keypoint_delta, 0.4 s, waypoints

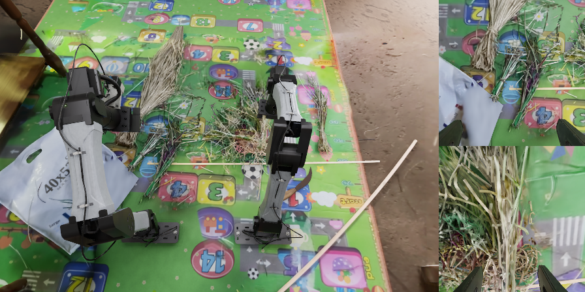R 202 804 551, 1 99 13, 99 1 -16, 56. L -288 596 397, 0 88 47, 100 1 -1, 92. Camera 915, 0 88 47, 100 0 0

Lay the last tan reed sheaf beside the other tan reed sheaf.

R489510503498502497507500496 L500500500500499500500499500
